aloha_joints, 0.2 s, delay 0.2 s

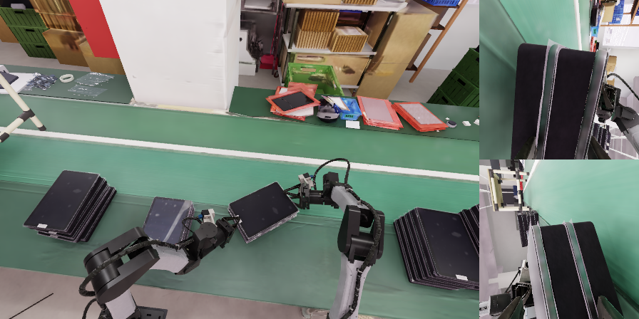R joints -6 136 101 -47 -73 5, 474 -194 95, 13 95 -29, 2 -30 -96, 62. L joints -44 103 33 51 -5 -91, 331 10 90, 73 -59 -33, 25 -22 94, 43. Camera -42 -14 890, 66 4 -75, 10 -99 3
[-0.769, 1.796, 0.570, 0.885, -0.084, -1.591, 0.46, -0.096, 2.371, 1.756, -0.820, -1.271, 0.084, 0.67]

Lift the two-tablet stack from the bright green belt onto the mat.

[-0.873, 1.860, 0.574, 1.113, -0.328, -1.642, 0.35, -0.099, 2.505, 1.925, -1.354, -1.444, -0.231, 0.66]
